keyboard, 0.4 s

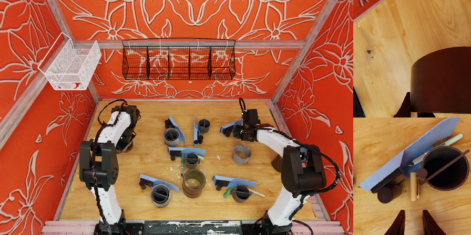R 330 827 570, -1 85 52, 97 14 -20, 25. L -269 781 450, -39 91 -11, 36 26 89, 9. Camera 894, 0 77 64, 100 0 0

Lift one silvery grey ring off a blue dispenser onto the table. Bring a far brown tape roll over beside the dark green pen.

R> x1 L> d41 r4 s16 k3 e4 l15 x9
